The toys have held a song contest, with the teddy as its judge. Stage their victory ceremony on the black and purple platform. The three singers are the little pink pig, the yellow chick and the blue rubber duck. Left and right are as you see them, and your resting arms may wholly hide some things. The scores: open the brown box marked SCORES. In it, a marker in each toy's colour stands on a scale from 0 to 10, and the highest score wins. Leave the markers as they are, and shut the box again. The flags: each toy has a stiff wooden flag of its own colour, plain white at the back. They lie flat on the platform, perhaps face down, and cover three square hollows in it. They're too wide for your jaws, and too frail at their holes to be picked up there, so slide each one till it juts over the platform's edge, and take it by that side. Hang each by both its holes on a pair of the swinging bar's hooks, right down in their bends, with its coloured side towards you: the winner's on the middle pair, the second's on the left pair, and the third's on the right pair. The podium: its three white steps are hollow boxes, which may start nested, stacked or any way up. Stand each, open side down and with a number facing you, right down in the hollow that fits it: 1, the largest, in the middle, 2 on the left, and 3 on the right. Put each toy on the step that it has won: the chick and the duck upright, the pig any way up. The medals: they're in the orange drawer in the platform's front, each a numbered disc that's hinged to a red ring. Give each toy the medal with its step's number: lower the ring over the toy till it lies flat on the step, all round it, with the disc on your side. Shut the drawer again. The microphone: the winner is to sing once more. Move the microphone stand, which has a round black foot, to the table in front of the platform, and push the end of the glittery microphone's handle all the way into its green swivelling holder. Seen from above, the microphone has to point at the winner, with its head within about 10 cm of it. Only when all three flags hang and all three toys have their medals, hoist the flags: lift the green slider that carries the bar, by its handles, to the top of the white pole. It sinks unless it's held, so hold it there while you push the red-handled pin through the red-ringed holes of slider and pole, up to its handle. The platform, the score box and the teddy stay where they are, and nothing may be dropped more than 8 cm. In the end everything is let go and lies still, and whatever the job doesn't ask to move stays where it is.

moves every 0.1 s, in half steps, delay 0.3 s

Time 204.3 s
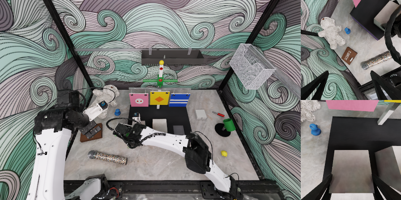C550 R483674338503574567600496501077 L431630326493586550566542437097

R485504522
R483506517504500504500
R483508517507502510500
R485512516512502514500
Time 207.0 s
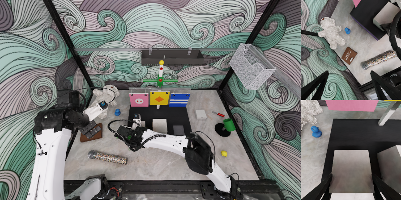C550 R482676339500570572600498501080 L431630326493586550566542437097

R501510499
R503510500
R501508499
R503508500
R503508500
R501508499
R501508499
R503508500
R501508499
R503508500
R501508499
R503508500
R503508500
R503508500
R501508499
R503486491
R502462483
R506438476
R511418469
R541398459496500502500
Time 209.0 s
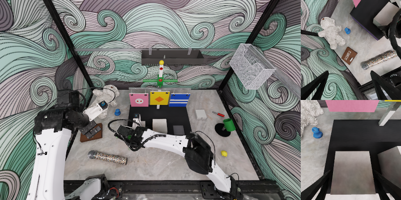C550 R482675340500570572600499501097 L431630326493586550566542437097

R569374447494500503500
R591354443493498507500
R603356441492500506500
R611390451487500502500
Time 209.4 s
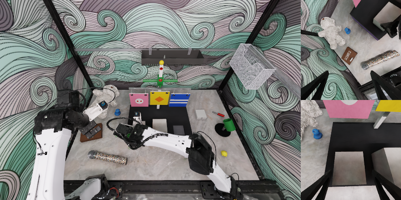C550 R485668338502571570600497500097 L431630326493586550566542437097

R616422462484500496500
R617462476480498492500
R616478492481498493500
R600484496483498495500
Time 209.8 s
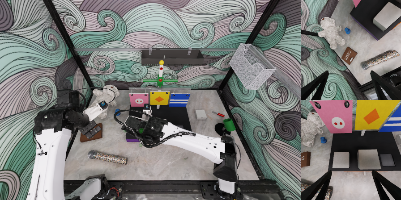C550 R498645331497572569600503500097 L431630326493586550566542437097

R592492502484496496500
R585498506484494499500
R589506511484492499500
R562502507489492500500
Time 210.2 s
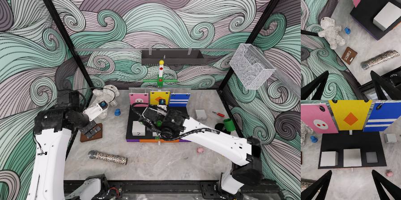C550 R515640332501577563600501497097 L431630326493586550566542437097

R555500509490490504500
R555502511490490504500
R571508515489492503500
R558500511493492504500
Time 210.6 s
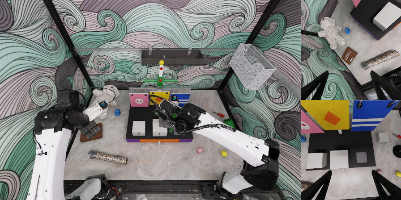C550 R530641335504582557600498496097 L431630326493586550566542437097

R554500510492490506500
R555502511492490506500
R570506520489492506500
R554504513493490504500
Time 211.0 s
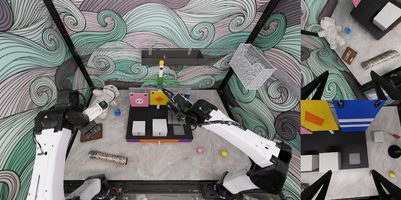C550 R541643339504585552600498496097 L431630326493586550566542437097

R550504512493488504500
R553504511492486506500
R564504517490488504500
R553502511493490504500
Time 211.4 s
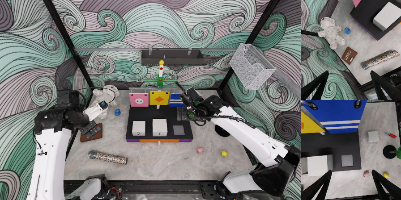C550 R553644343504588547600498495097 L431630326493586550566542437097

R547506512493488504500
R548512516492488506500
R560518521490490504500
R562528528489490503500
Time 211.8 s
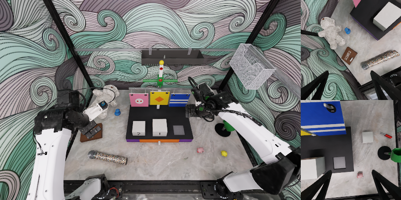C550 R564645347504590543600498494097 L431630326493586550566542437097

R552538536489488503500
R539534534490486504500
R534534543494488506500
R531534549497488506500
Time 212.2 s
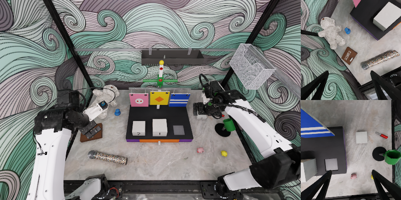C550 R575647350504592538600498494097 L431630326493586550566542437097

R524530548500490506500
R521538550500490506500
R515544553503490506500
R511542552503492506500
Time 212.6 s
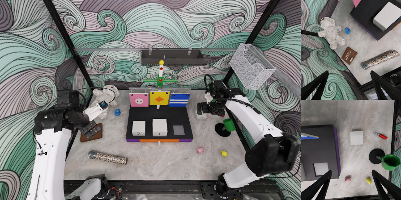C550 R586656356504595530600497495097 L431630326493586550566542437097

R510548556503492506500
R508552558503492506500
R507548556503494506500
R507542551504494504500
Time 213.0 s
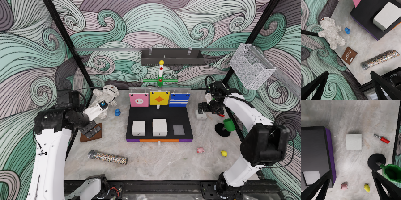C550 R590665362503596527600497497097 L431630326493586550566542437097

R504532545506494506500
R501524540506496506500
R499520535506496506500
R496516530506496506500
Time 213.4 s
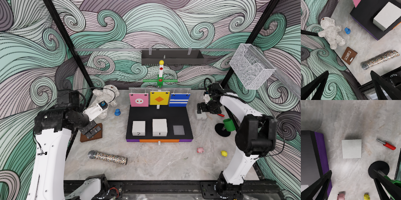C550 R593675369503597524600498498097 L431630326493586550566542437097

R495512523504496504500
R493510519504496504500
R492510517504496504500
R492512514503496506500
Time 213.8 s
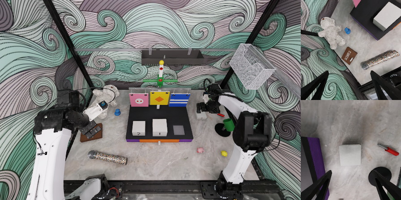C550 R595679373503597525600498498097 L431630326493586550566542437097

R493514513503496506500
R492512512503496506500
R492508509503496506500
R490504507503498506500
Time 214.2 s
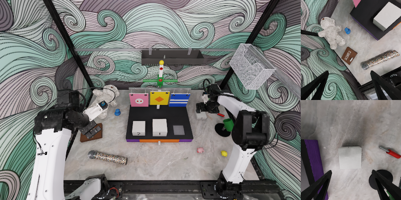C550 R595681374503597525600498498097 L431630326493586550566542437097

R490504504503498506500
R492504503
R490504502
R492504500
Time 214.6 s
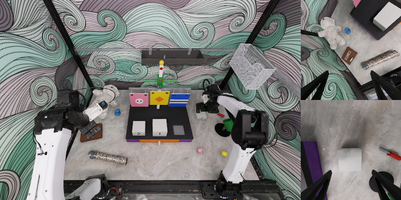C550 R595682375502597526600498498097 L431630326493586550566542437097

R490504499
R490504499
R490504499
R490504499
R490504499
R493504499
R494504497
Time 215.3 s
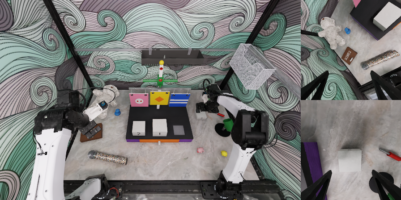C550 R595682376502596527600498498097 L431630326493586550566542437097

R496506496
R497506494
R498506496
R498504496
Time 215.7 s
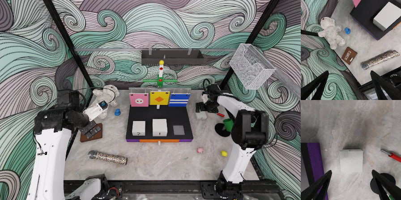C550 R594682376501596527600500499097 L431630326493586550566542437097

R498504496
R498504496
R498504496
R498504496
R498504496
R498504496
R498502496
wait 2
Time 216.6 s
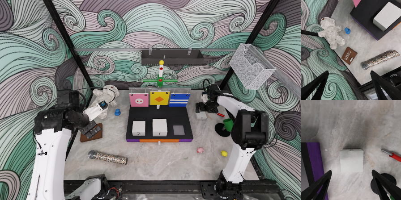C550 R594682376500596527600500499097 L431630326493586550566542437097

hold
R499510499
R500522497
R500530500500498500500
R499532504
R500530511
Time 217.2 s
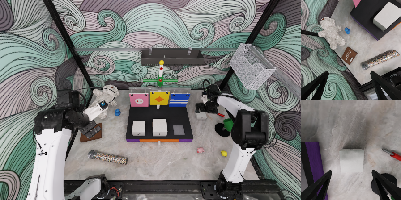C550 R594684376500596526600500499097 L431630326493586550566542437097

R500530511
R500526511
R500518508
R500516508
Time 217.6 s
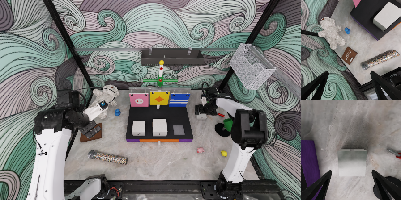C550 R594688375500597526600500499097 L431630326493586550566542437097

R500518508
R500522508
R500522506
R500516503
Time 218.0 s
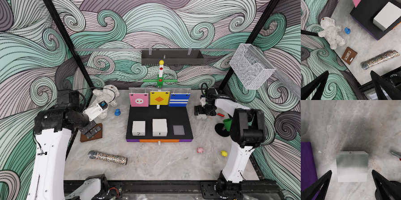C550 R594691376500596527600500499097 L431630326493586550566542437097

R500510503
R500506503
R499506501
R500506500
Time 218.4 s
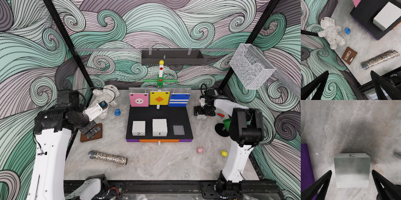C550 R594693377500596527600500499097 L431630326493586550566542437097

R500506500
R500506500
R500506500
R500506500
R500506500
R500506500
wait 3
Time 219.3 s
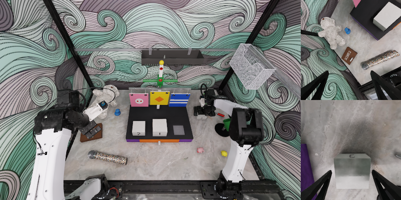C550 R594693377500596527600500500097 L431630326493586550566542437097

R500498500500500500494
R500498500500500500494
R500500500500500500488
R500500500500500500488
R500498500500500500488
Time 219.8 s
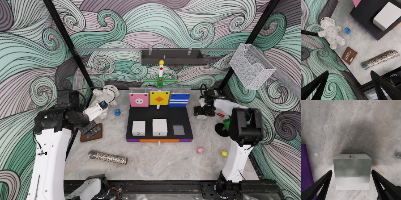C550 R594694377500596526600500500095 L431630326493586550566542437097

R500498500500500500488
R500498500500500500488
R500498500500500500488
R500500500500500500488
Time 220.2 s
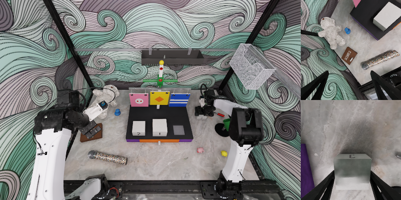C550 R594694377500596526600500500079 L431630326493586550566542437097

R500498500500500500489
R500498500500500500494
R500498500500500500494
R500500500500500500494
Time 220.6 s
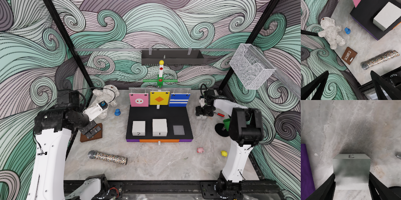C550 R594694377500596526600500500068 L431630326493586550566542437097

R500498500500500500504
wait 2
R500478500
R500458500
R488428478
R478402460501500499500
R466380429503500497500
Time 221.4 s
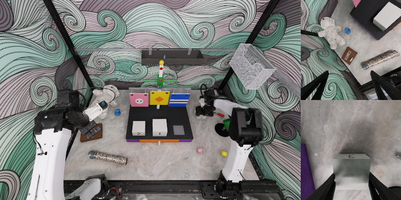C550 R594694377500597526600500500068 L431630326493586550566542437097

R455368405503500497500
R454390395
R462418400496504496500
R471442406494506494500
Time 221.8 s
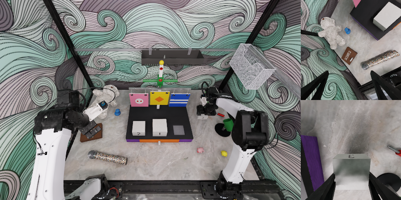C550 R592683371500597525600500501068 L431630326493586550566542437097

R483464431494506494500
R473468436494506494500
R460468437497506494500
R456470436497506494500
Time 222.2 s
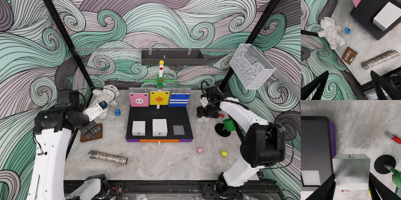C550 R585671359499597526600500503068 L431630326493586550566542437097

R443476441498506496500
R439482448498508496500
R435492452498508496500
R431498454500508494500
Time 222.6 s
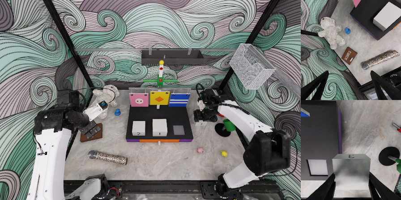C550 R578668350500598522600499504068 L431630326493586550566542437097

R432498458500510494500
R433500461503512494500
R450498469503512494500
R460506476503512494500
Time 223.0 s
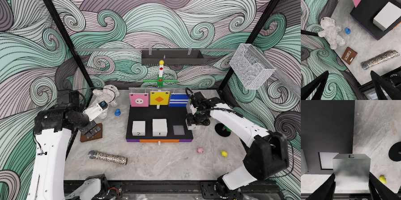C550 R566668344501598520600498505068 L431630326493586550566542437097

R468512481501512493500
R468518484501510493500
R481512491501508493500
R490512502503508494500
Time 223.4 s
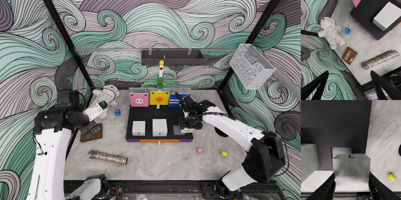C550 R554669338501598520600498504068 L431630326493586550566542437097

R496512510504508496500
R493514513504506496500
R496510510506504497500
R495506509506504497500
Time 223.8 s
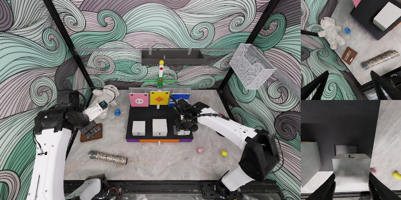C550 R550672337503598518600496503068 L431630326493586550566542437097

R495506509506502497500
R492510509504502496500
R492512509504502496500
R493508507504502496500
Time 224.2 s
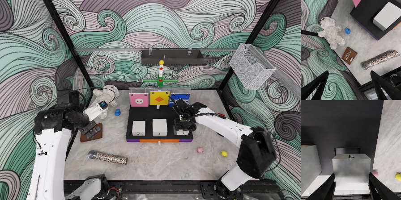C550 R549674338503598519600497502068 L431630326493586550566542437097

R496502507506504497500
R499498504506504497500
R500496503504504496500
R501496501504502496500
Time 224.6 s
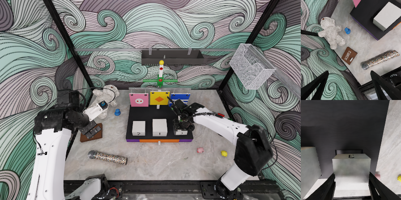C550 R548676339503598518600496502068 L431630326493586550566542437097

R501496501504502496500
R501496501504502496500
R501496501504502496500
R501496501504502496500
R501496501504502496500
R501496501504502496500
R501496501
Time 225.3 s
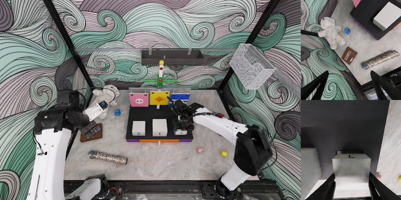C550 R548677340503598519600497501068 L431630326493586550566542437097

hold
hold
hold
hold
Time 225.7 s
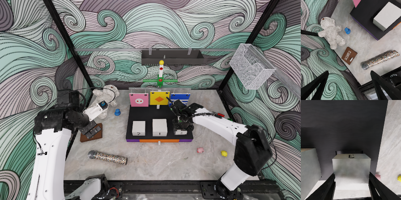C550 R548676340505598520600495501068 L431630326493586550566542437097

R500506500
R500514500
R497518500
R497522500
R496518502
R497514503
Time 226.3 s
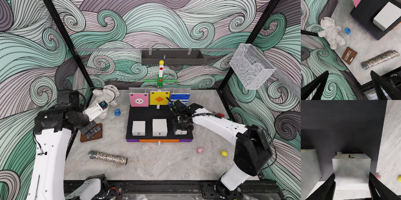C550 R548677340505598521600495501068 L431630326493586550566542437097

R493510507
R490508510
R486504514
R485504519
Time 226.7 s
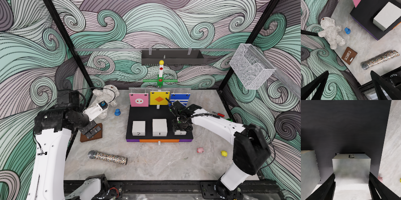C550 R547679340505598521600495501068 L431630326493586550566542437097

R483504517502500504500
R484508520504500507500
R484510520509500511500
R484514520513500515500
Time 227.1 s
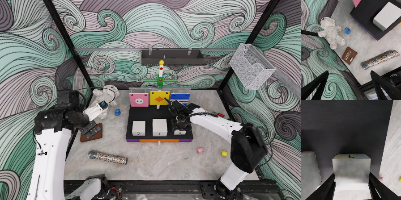C550 R547679341506598520600493501068 L431630326493586550566542437097

R488516516513500515500
R490514513513500515500
R493512510510498512500
R496512504507498510500
